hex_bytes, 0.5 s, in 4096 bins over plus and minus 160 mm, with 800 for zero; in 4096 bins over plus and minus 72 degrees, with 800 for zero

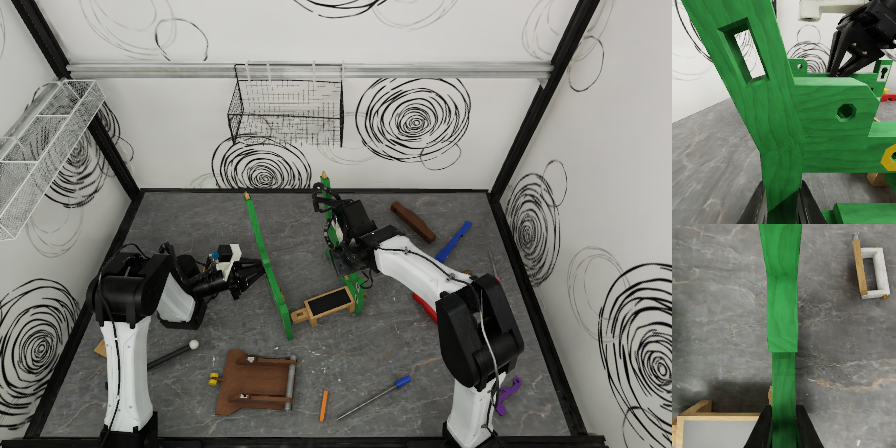R 32 777 532, -21 86 46, 92 1 39, 14. L -180 819 539, 92 0 39, 39 0 -92, 22. Camera 897, 1 77 64, 100 -1 0

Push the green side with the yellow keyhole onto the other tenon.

800800800800800800FFF8067FC7F8800800800FFF
